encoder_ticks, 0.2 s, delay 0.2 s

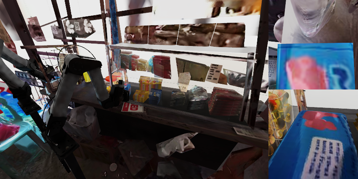R joints -16 122 40 61 -39 -13, 457 -249 42, 87 41 -27, 43 -90 0, 69. L joints 48 72 26 -8 19 24, 236 410 53, 62 20 -76, 30 -95 0, 61. Camera -56 -716 469, 71 50 -50, 58 -82 -1
1869,3432,2504,2747,1601,1900,69,2595,2869,2348,1962,2264,2320,61

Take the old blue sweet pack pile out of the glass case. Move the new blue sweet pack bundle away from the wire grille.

1839,3436,2441,2967,1534,1989,27,2652,2768,2455,1747,2346,2421,21
